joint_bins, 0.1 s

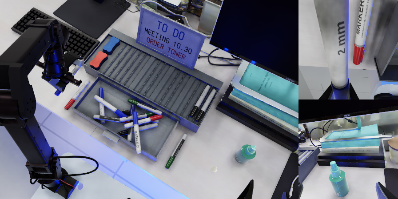R joints 12 1 1 -2 1 10, 241 -256 164, 98 19 -8, 18 -97 -17, 88. L joints 26 101 78 -77 -5 25, 246 442 85, -25 1 -97, 2 -100 -1, 15. Camera 25 -26 867, 38 21 -90, 48 -88 0

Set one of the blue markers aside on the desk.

128 128 128 128 128 128 255 129 130 124 135 127 132 0
